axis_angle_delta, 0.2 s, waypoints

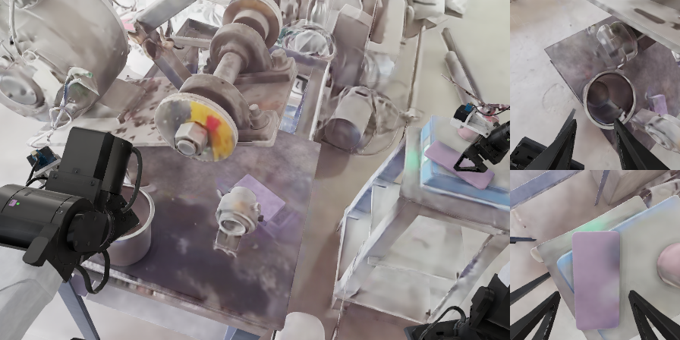R 412 -535 37, 32 15 -93, 59 -81 7, 94. L 202 299 183, 56 15 -82, 50 -85 18, 54. Camera -122 153 666, 64 -16 -75, -16 -98 8

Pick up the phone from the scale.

right position: 0.8 -0.2 -0.8; rotation: 0.60 0.38 0.70 0.6; gripper: 9.4
left position: 0.0 0.0 0.0; rotation: -0.43 -0.82 -0.37 0.1; gripper: 5.4
